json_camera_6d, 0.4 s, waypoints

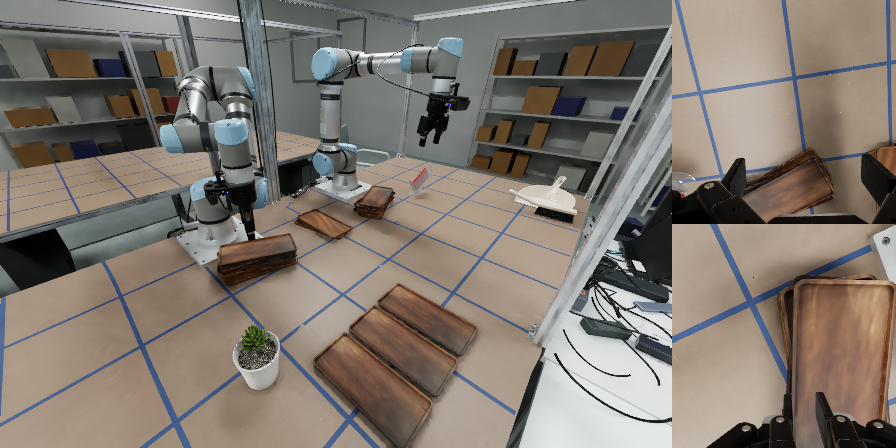R -260 33 814, 0 87 50, -38 -46 80, 22. L 344 -292 988, -7 86 51, -77 27 -57, 87. Camera 592, 0 -87 -50
{"right": {"position": [-0.260, 0.033, 0.814], "rotation": [-0.925, 0.191, -0.327, -0.379, -0.460, 0.803], "gripper": 0.022}, "left": {"position": [0.344, -0.292, 0.988], "rotation": [0.629, 0.430, -0.648, -0.775, 0.275, -0.570], "gripper": 0.087}}

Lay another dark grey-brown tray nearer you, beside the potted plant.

{"right": {"position": [-0.258, 0.097, 0.847], "rotation": [-0.938, 0.167, -0.303, -0.346, -0.464, 0.815], "gripper": 0.022}, "left": {"position": [0.344, -0.292, 0.988], "rotation": [0.629, 0.430, -0.648, -0.775, 0.275, -0.570], "gripper": 0.088}}
